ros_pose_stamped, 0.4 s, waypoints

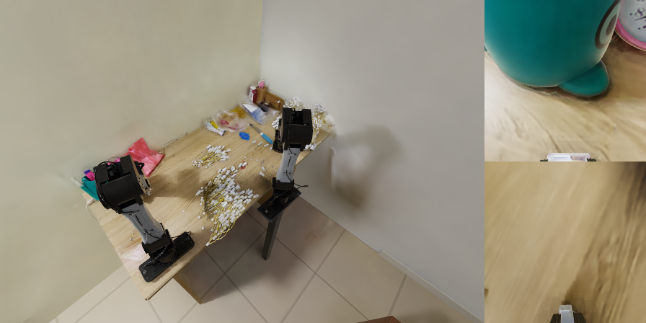R 251 -447 14, 31 -35 -88, -75 -66 0, 9. L 357 341 30, 58 46 -67, 62 -78 -1, 24. Camera -354 126 829, 59 -31 -75, -47 -88 0
right_pose: {position: {x: 0.2511, y: -0.4471, z: 0.0142}, orientation: {x: 0.885, y: -0.399, z: 0.218, w: 0.100}}
right_gripper: {position: 0.0092}
left_pose: {position: {x: 0.3573, y: 0.3410, z: 0.0295}, orientation: {x: -0.865, y: -0.298, z: -0.380, w: 0.137}}
left_gripper: {position: 0.0243}

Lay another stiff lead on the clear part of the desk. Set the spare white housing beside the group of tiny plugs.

right_pose: {position: {x: 0.2511, y: -0.4472, z: 0.0142}, orientation: {x: 0.885, y: -0.399, z: 0.218, w: 0.100}}
right_gripper: {position: 0.0030}
left_pose: {position: {x: 0.3040, y: 0.2093, z: 0.0657}, orientation: {x: -0.838, y: -0.357, z: -0.378, w: 0.168}}
left_gripper: {position: 0.0177}
